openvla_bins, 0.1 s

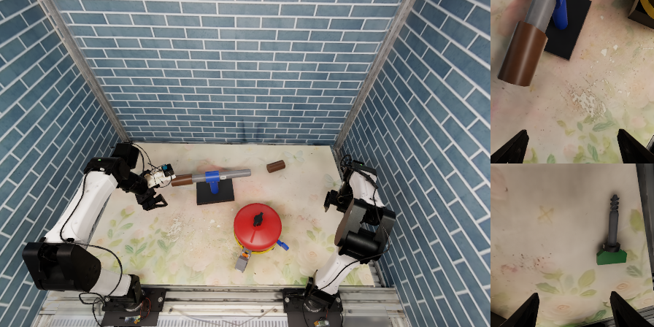R 363 198 883, -2 68 73, 90 33 -29, 70. L -307 112 794, 35 41 84, 51 67 -54, 86. Camera 899, 2 -62 -78

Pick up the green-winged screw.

134 132 128 128 127 127 194 128 128 128 128 128 128 240
